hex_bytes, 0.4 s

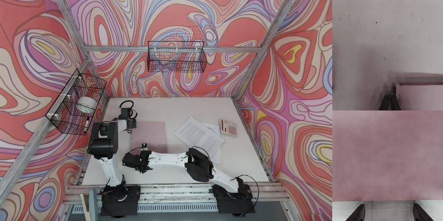R -126 856 270, -11 94 32, 99 9 8, 57. L -255 852 559, -5 83 55, 100 1 8, 5. Camera 873, 1 78 63, 100 -1 0

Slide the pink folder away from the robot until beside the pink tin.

9007B287C7C18A48956C19298618BE7B1804884F4E
